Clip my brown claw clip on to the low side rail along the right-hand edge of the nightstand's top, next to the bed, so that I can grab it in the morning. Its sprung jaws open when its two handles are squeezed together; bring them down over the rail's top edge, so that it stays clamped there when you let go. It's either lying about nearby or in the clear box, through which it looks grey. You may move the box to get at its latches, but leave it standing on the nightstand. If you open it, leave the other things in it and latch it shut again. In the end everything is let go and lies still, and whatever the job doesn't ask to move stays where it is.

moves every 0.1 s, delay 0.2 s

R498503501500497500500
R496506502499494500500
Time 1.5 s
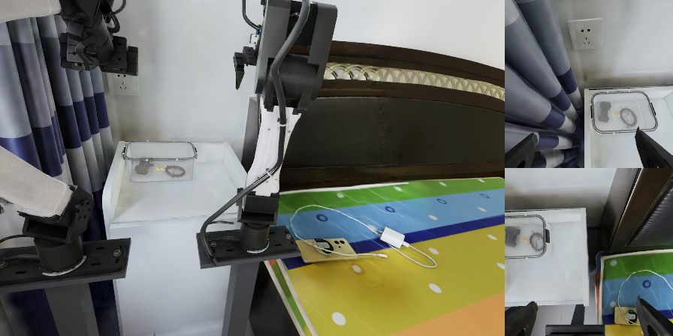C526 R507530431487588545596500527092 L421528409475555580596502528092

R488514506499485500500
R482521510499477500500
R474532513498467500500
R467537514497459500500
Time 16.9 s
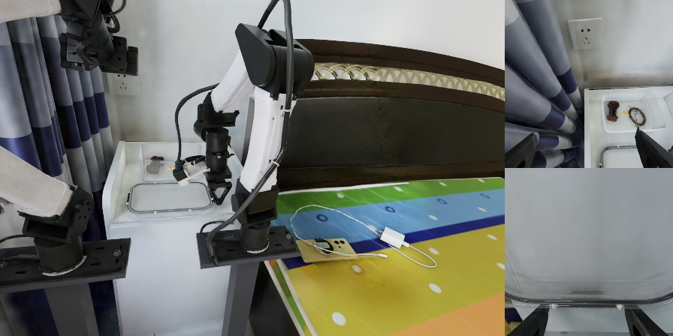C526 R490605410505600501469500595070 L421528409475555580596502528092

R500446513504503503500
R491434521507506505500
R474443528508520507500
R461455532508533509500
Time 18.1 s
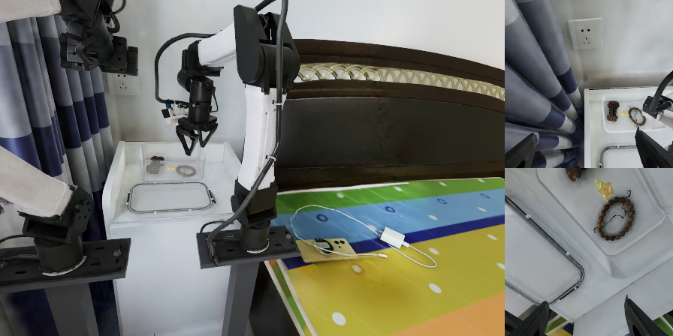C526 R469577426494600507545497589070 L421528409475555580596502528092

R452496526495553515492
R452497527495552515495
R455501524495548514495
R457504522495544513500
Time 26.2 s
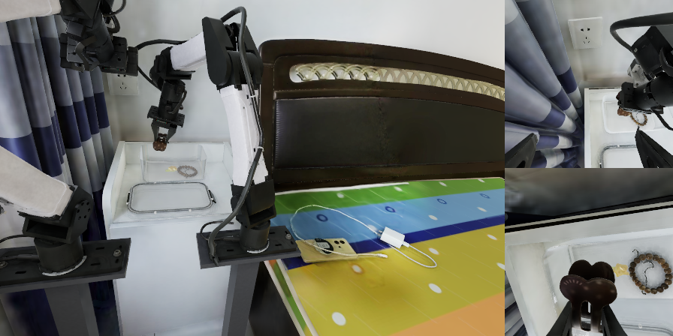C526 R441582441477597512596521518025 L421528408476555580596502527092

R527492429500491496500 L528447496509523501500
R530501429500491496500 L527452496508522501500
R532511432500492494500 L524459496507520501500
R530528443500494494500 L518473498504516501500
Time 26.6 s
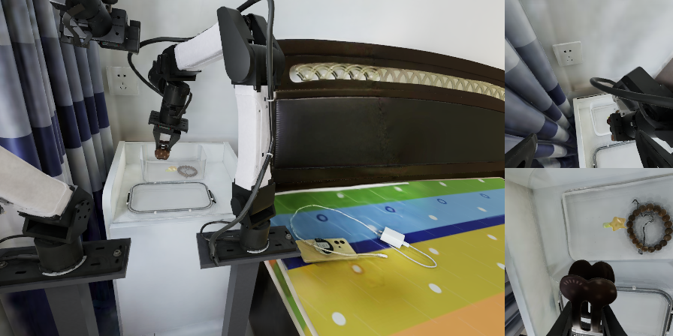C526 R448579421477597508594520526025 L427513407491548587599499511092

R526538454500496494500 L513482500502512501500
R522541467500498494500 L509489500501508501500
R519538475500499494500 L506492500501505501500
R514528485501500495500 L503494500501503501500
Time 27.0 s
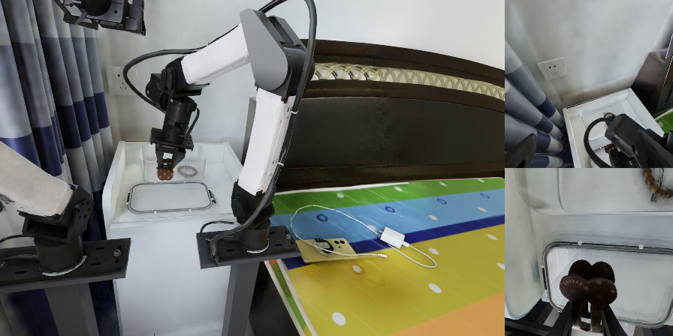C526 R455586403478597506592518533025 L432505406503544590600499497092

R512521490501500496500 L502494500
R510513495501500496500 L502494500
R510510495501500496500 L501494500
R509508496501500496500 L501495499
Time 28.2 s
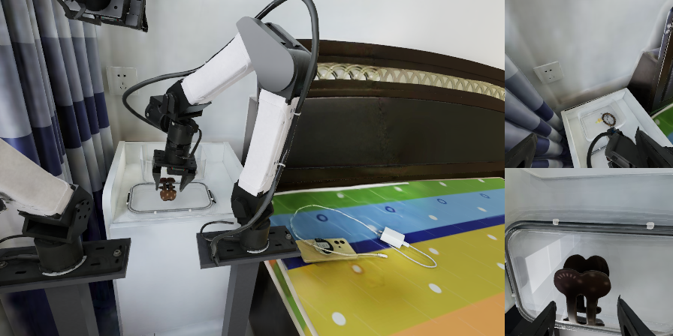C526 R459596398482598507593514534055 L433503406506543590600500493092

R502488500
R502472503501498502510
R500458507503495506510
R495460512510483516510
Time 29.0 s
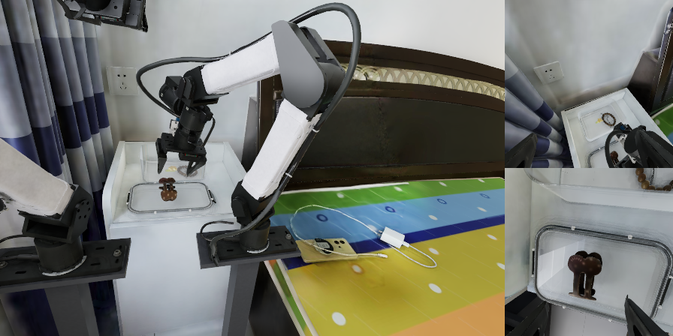C526 R462584402464592517582523553073 L433503406506543590600500493092

R498496490522440531507
R495493488522440532508
R492489487523441534506
R490487487522446533506
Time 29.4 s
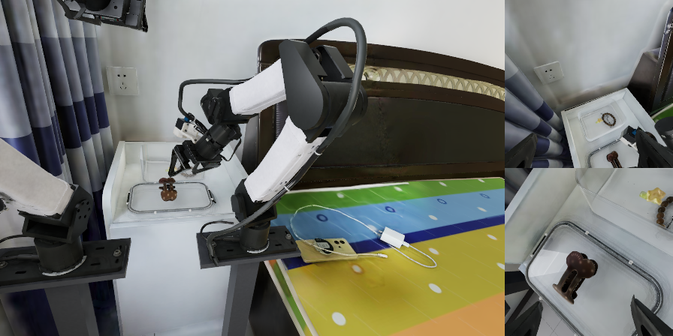C526 R467586404439579512549526583083 L433503406506543590600500493092

R491485489521452533500
R490485499522462532500
R490490509523470531500
R492494510520479525500
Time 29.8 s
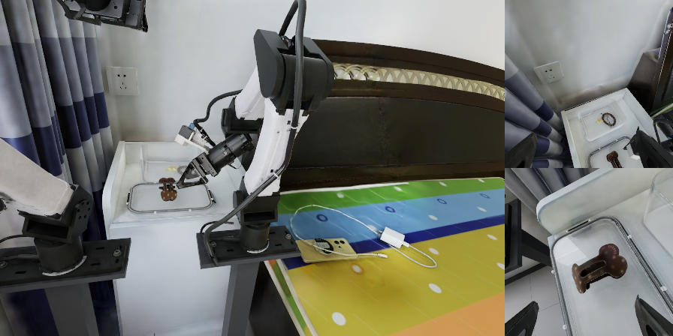C526 R468589398424562483498524597090 L433503406506543590600500493092

R493496509516485520500
R494491510512492516500
R494490511507496512500
R495489511504499510500
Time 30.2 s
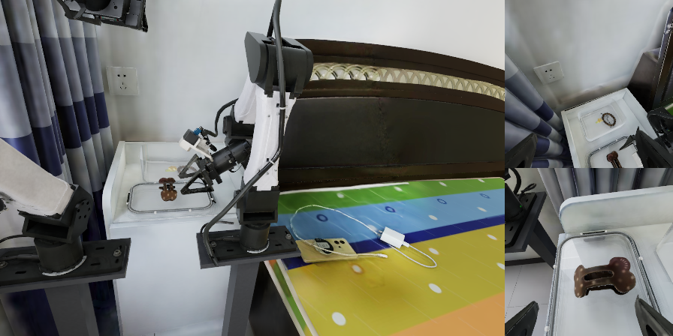C526 R467591398418551472472506596090 L433503406506543590600500493092

R495490511502501508500
R496490510501501507500
R496490510500502506500
R496492508500502505500
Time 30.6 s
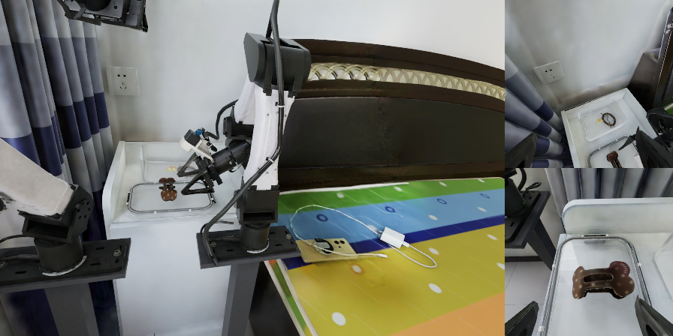C526 R466590399417549472469502595090 L433503406506543590600500493092

R497495504500501504500
R498498502
R499499502
hold
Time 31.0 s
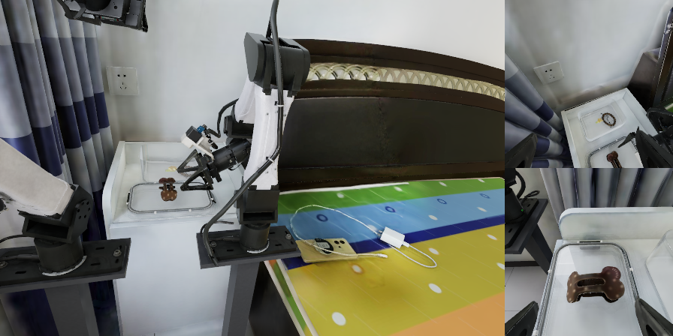C526 R465588400415545473470501596090 L433503406506543590600500493092

hold
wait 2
R498505499
R494510499500498499500
R489518496498496499500
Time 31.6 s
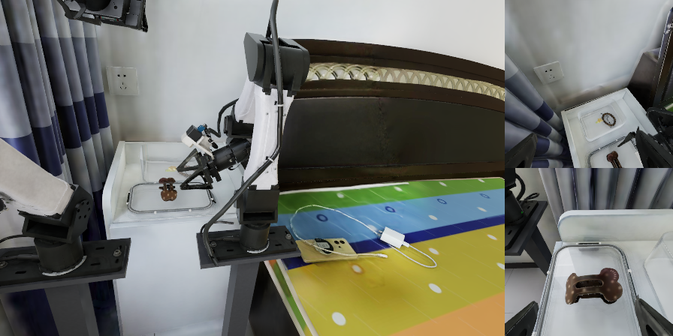C526 R465588401414544474471499596090 L433503406506543590600500493092

R484525492496495498500
R483524489495496498500
R485521485493498498500
R490518482491499497500
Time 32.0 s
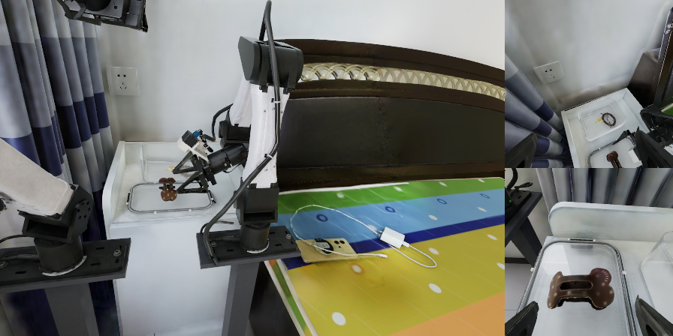C526 R461593404415545473467494594090 L433503406506543590600500493092

R494516482491500496500
R498512484492500496500
R501510486493500496500
R502508487494500496500
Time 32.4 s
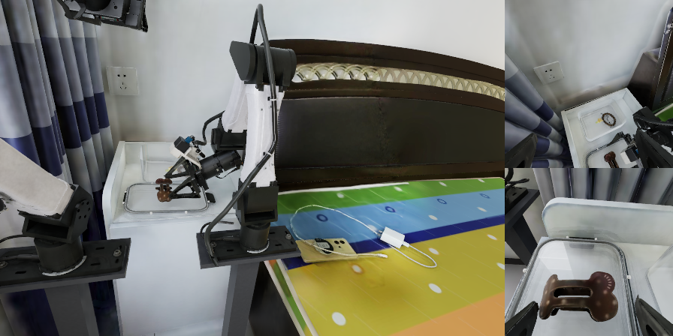C526 R457597403415544471466495594090 L433503406506543590600500493092

R502507487496500497500
R502507488496500497495
R502506488496499497495
R501504492498499497492
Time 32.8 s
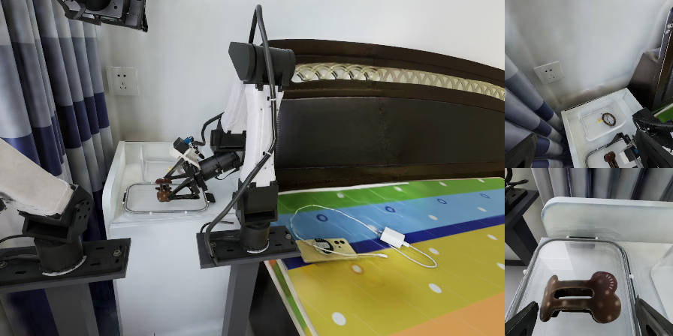C526 R457598401415544470466498594089 L433503406506543590600500493092

R501504495499500498492
R502503496499500498492
R501501499500500499492
R500500501501500500492
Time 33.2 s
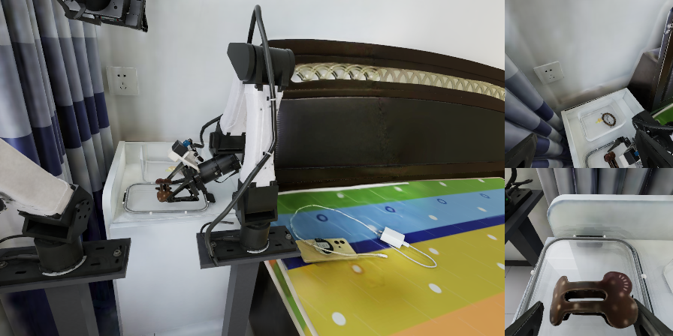C526 R457599399416544469466501594079 L433503406506543590600500493092

R500499501501500500492
R500499500500500500492
R500499500501500500495
R500499501501500500495
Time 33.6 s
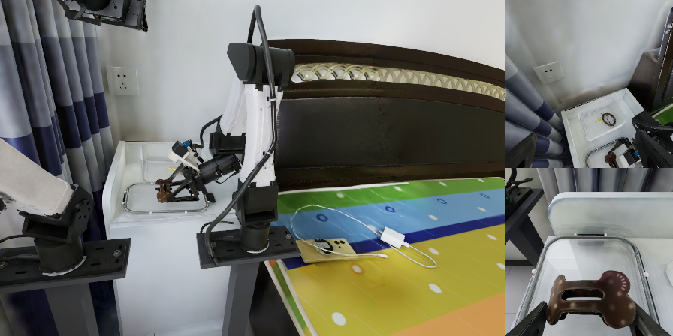C526 R457599399416545469466501594072 L433503406506543590600500493092

R500495500500500500506
R500491501
R499483502
R498477504502500502500
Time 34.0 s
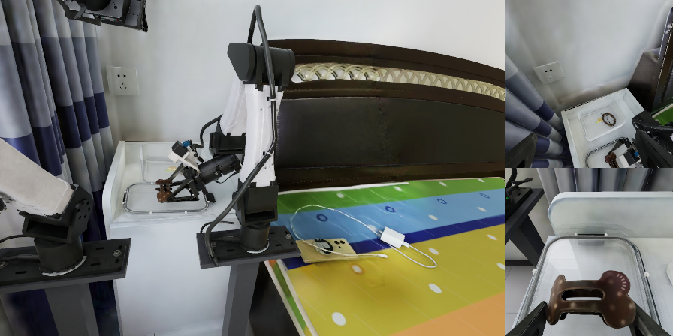C526 R457599399416545469466502594072 L433503406506543590600500493092

R497477507504500503500
R495480510505500503500
R496486510504500503500
R496490509503500502500
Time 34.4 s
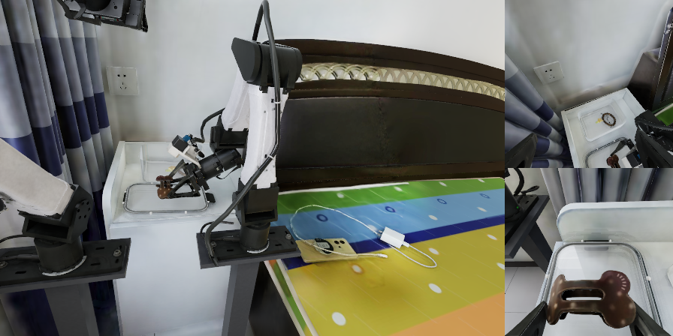C526 R458594397417546468466504594072 L433503406506543590600500493092

R496493508503500502500
R496493508503500502500
R496493508503500502500
R496493508503500502500
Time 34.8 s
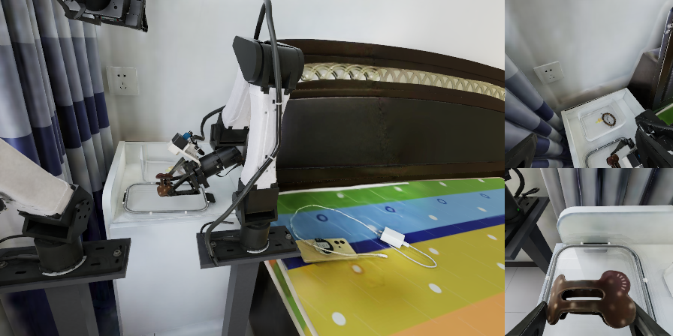C526 R458593397417546468466504594072 L433503406506543590600500493092

R497494507502500502500
R498496504
R499497502
hold
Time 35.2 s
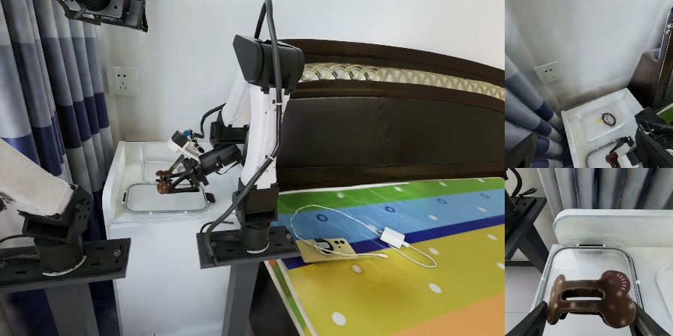C526 R457592399417546469466501594072 L433503406506543590600500493092

hold
hold
hold
R500499500501500498500
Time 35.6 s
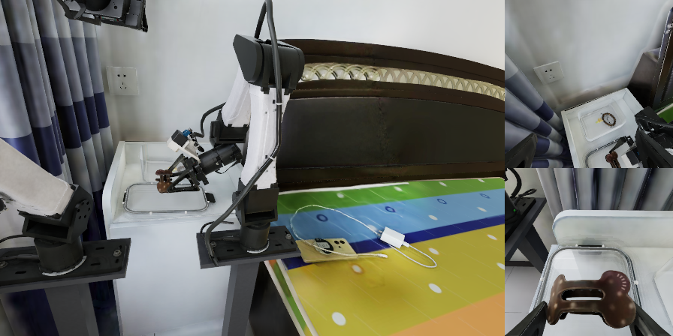C526 R457592400416546469466501594072 L433503406506543590600500493092

R500499500502500495500
R502499501505500487500
R504501502507500479500
R507504505511501468500
R510507508514502460500
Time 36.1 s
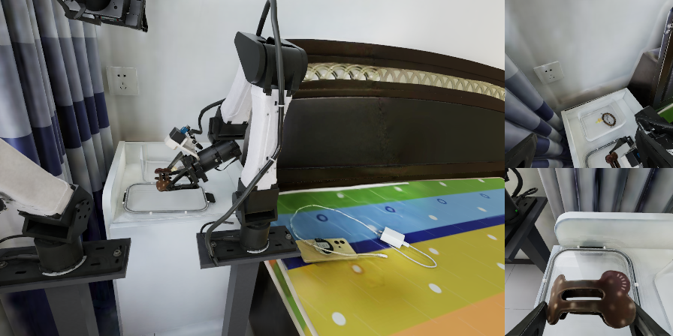C526 R457590399419550469465501594072 L433503406506543590600500493092

R513509510516504455500
R516511514518505452500
R519512516519506451500
R520511519521507452500
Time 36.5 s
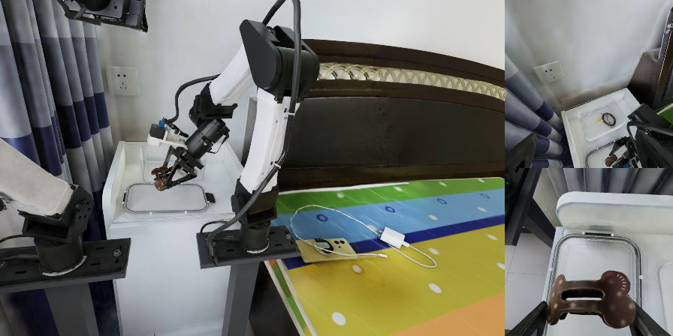C526 R457588397448582474461504592072 L433503406506543590600500493092

R520513521521507452500
R521513521522507452500
R520511522522506455500
R518508522523505458500
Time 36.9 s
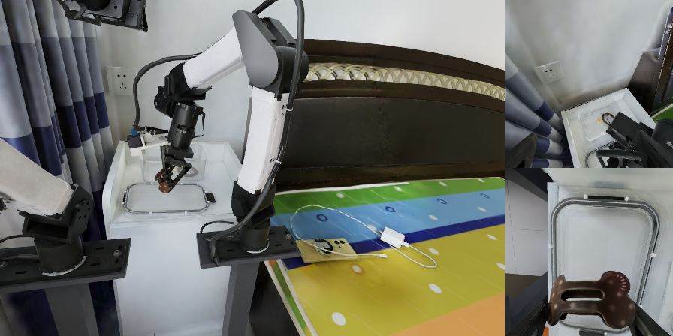C526 R460589397486598486463508593072 L433503406506543590600500493092

R515506522521504464500
R513505521520503469500
R510510519516502478500
R507515516513501485500
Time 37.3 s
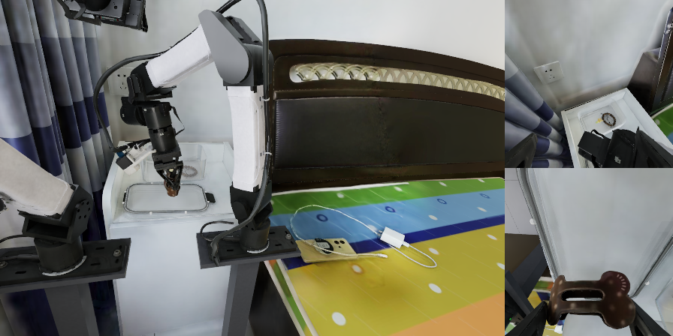C526 R463590399526596499468510594072 L433503406506543590600500493092

R506515513510500490500
R505514511508499493500
R505510509506499495500
R507508507505499494500
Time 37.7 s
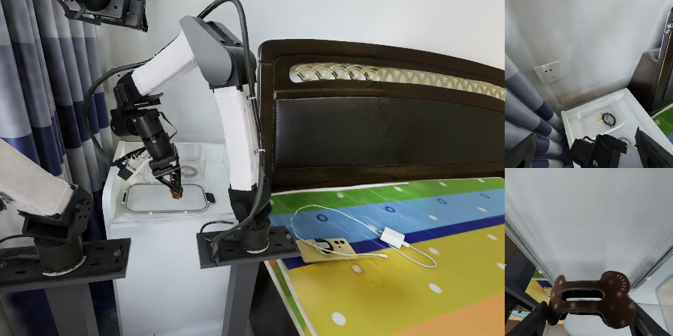C526 R464593401539592506471506596072 L433503406506543590600500493092

R508508505504498494500
R507508505504498494500
R508508505503498494500
R508508505503498494500
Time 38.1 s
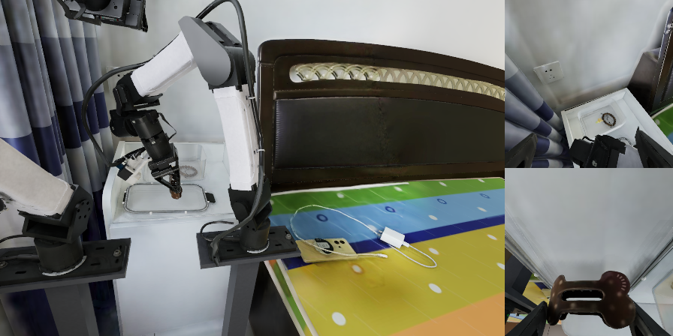C526 R464594402539592507472504596072 L433503406506543590600500493092

R507506504503499495521
R506504502502499496521
R504502500501499498512
R503502499
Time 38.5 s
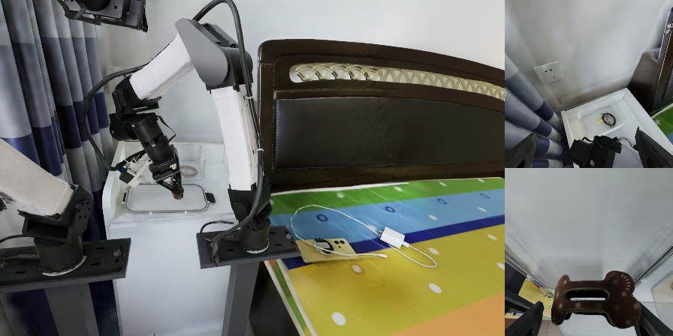C526 R465595403542590510471503596086 L433503406506543590600500493092

hold
hold
R498494499
R497488499
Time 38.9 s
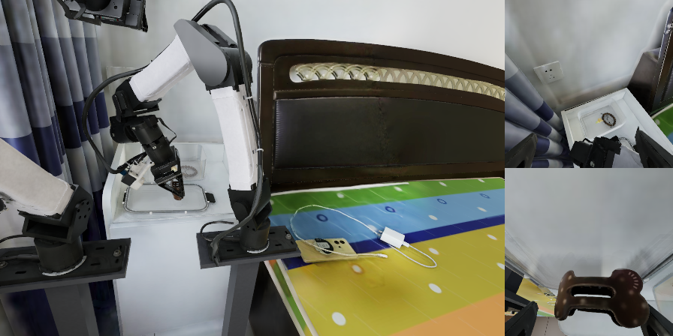C526 R466596403543589511470503595091 L433503406506543590600500493092

R493476500501505502500
R489465502502511505500
R485470506505525510495
R486480507507538513495
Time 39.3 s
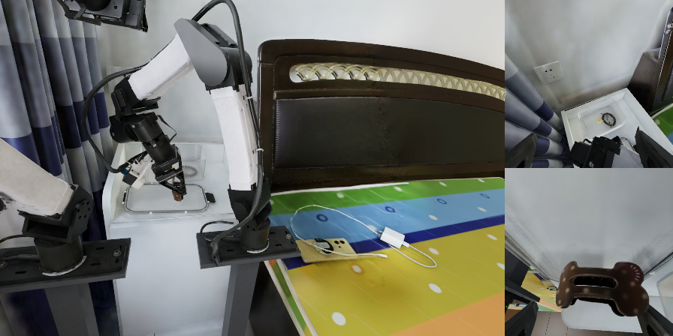C526 R467592402547588510471505596091 L433503406506543590600500493092

R489485507509551516492
R490486507509560517492
R489485507510564518492
R486483507511566519492
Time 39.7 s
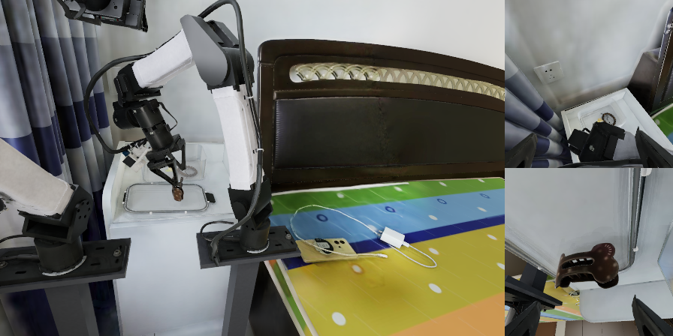C526 R465588404542591501506496600083 L433503406506543590600500493092

R484482507511563519492
R486482506509559518492
R490485504507552515492
R494488501505546512492
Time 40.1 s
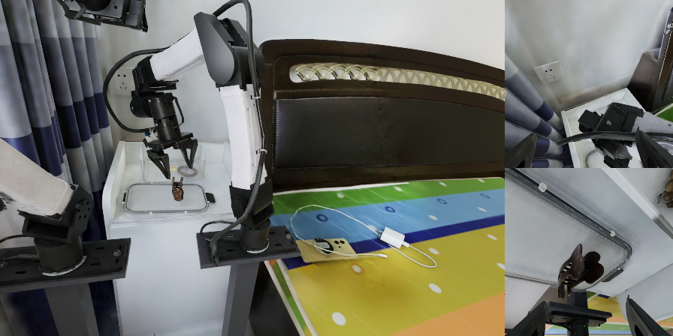C526 R464586407526596492563490577071 L433503406506543590600500493092

R495495499503538510492
R496501499502533509492
R498503499501524508494
R499502499501518507500
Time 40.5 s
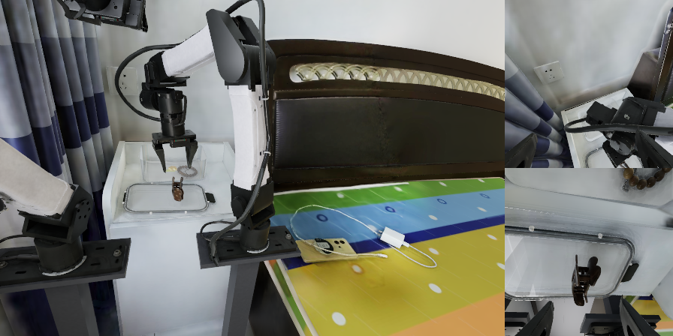C526 R461587408511599491591493540057 L433503406506543590600500493092

R498497499500512506500
R498493499500508505500
R498492500500505505500
R498492501501503505500
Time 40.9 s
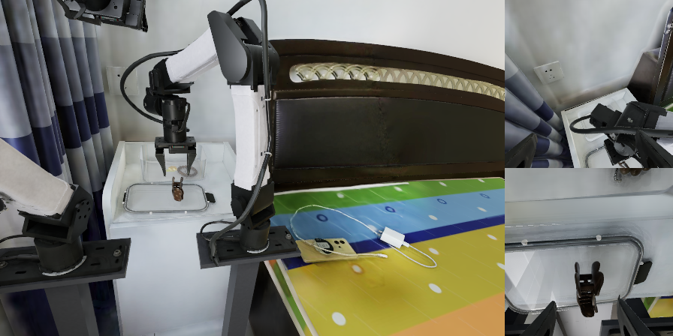C526 R462589408508599490596495528055 L433503406506543590600500493092

R498491501501502505500
R498491501501502505500
R498492501500502504500
R499496500
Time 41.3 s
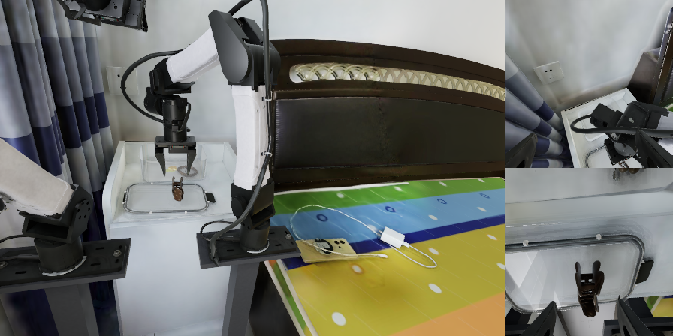C526 R461589408506599490596497526055 L433503406506543590600500493092

hold
hold
hold
hold
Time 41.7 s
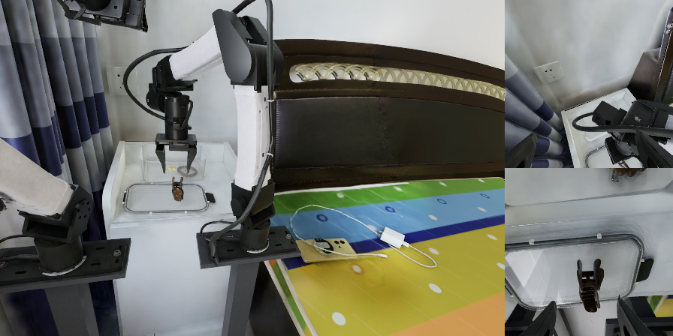C526 R461587408504599490597499525055 L433503406506543590600500493092

hold
R500503503499502499500
R500507504498504499500
R500516506496506499500
R499525506495507498500
R500532503495505497493
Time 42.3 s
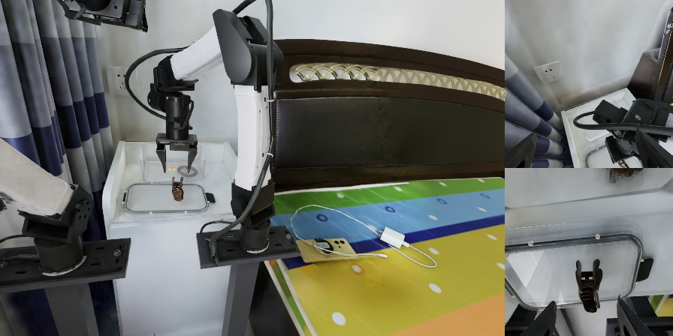C526 R461588409503599490597499522055 L433503406506543590600500493092

R502533498495503497493
R503528495496501497495
R503524496496501497500
R503518496497500497500
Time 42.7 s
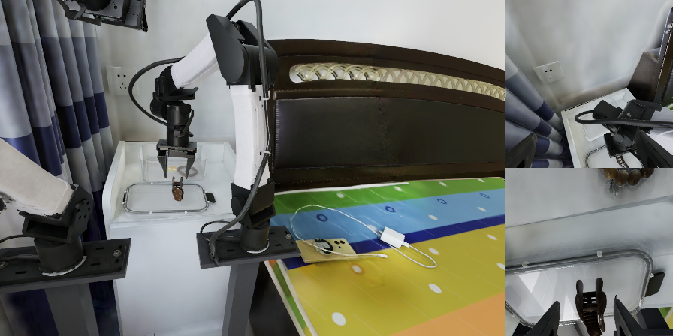C526 R461595411502599488599501517048 L433503406506543590600500493092

R503514496497500497500
R504511496497500497491
R503510497497500497491
R503511497497500497500
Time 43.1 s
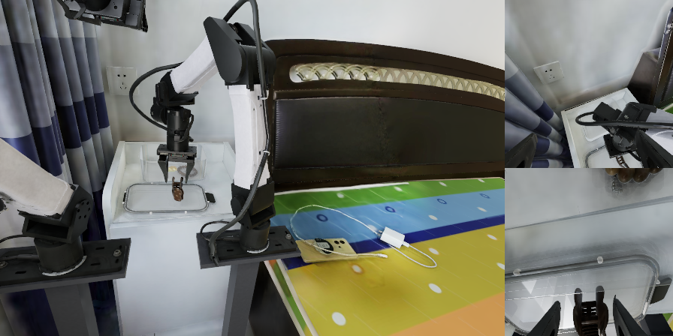C526 R461597410502599488599500517045 L433503406506543590600500493092

R503510497497500497500
R502509497498500498500
R501505498
R501502499500500499493
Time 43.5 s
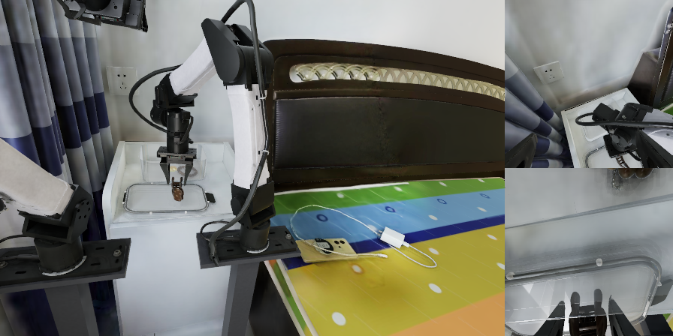C526 R461599410503599486599499517039 L433503406506543590600500493092

R500501500500500500493
hold
hold
hold
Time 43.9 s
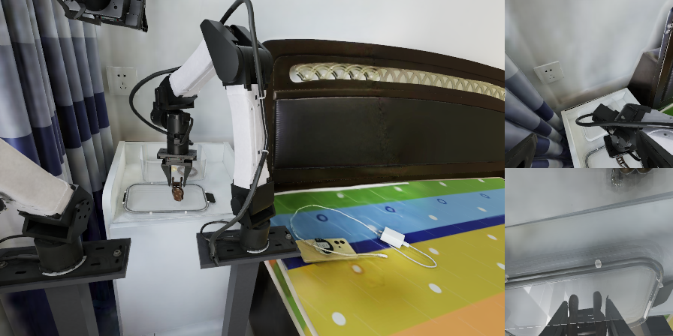C526 R461599410504599486599499517033 L433503406506543590600500493092

hold
R500500500500500500493
R500500500500500500493
hold
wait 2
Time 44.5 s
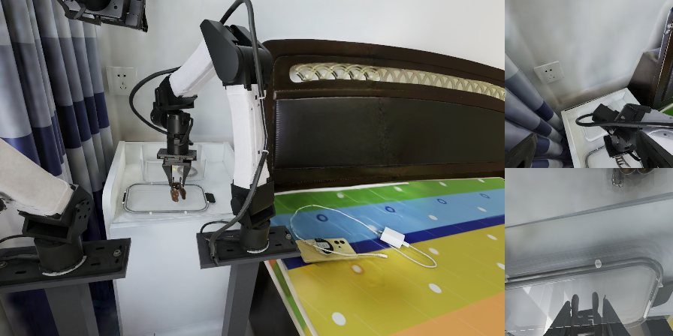C526 R461599410504599486599499517028 L433503406506543590600500493092

hold
R500500500500500500494
R500500500500500500494
hold
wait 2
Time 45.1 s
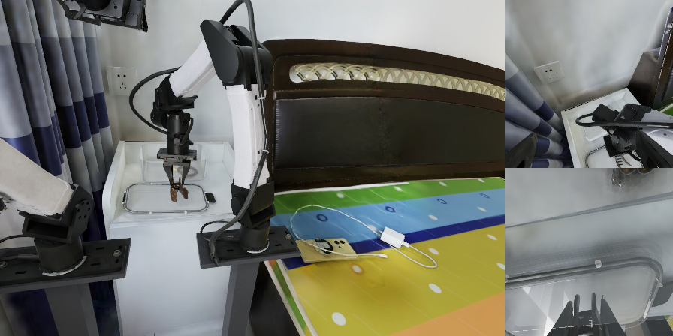C526 R461599410504599486599499517024 L433503406506543590600500493092

hold
R500500500500500500477
R500500500500500500477
R500500500500500500479
R500500500500500500479
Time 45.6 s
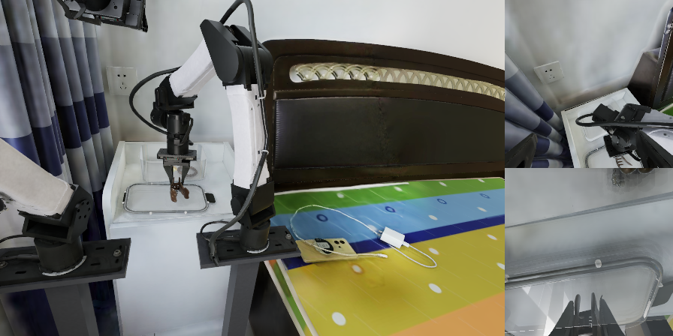C526 R461599410504599486599499517022 L433503406506543590600500493092

R500500500500500500480
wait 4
R500495500
R500489500
R500473500
R497457503
R497443516510502509490
R500435526518504516490
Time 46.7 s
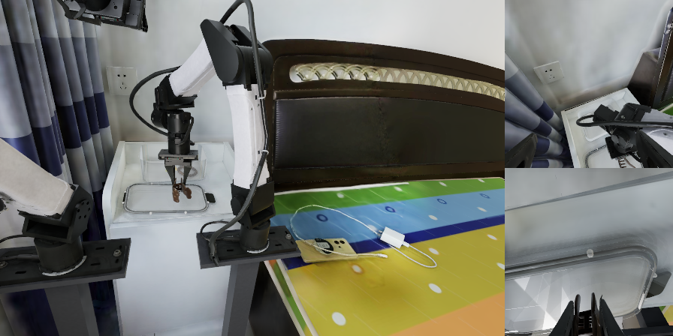C526 R464597407508598481598495517022 L433503406506543590600500493092

R512440534526508524490
R521449539531509528490
R531461537532509527490
R534468532531508524490
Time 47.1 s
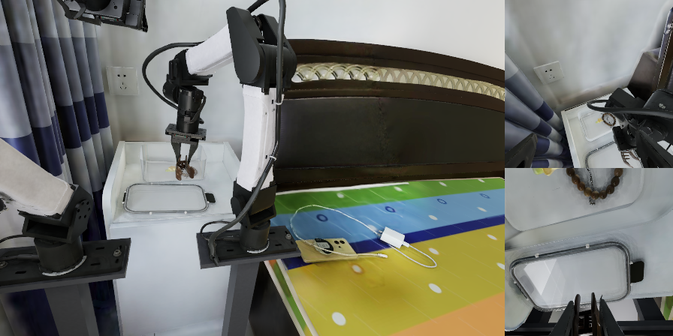C526 R465581416489599500599511509022 L433503406506543590600500493092

R533471531533506522490
R532472530535506520490
R532473529536505516490
R532475528537504513490
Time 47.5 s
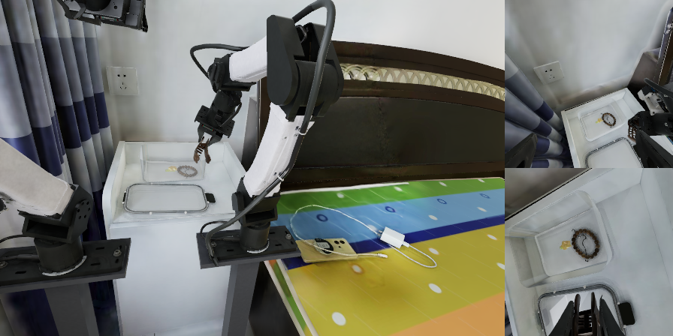C526 R477571431465583543593537504022 L433503406506543590600500493092

R531478527537504510490
R530481525537505507490
R526487522533504505490
R524493520528504504490
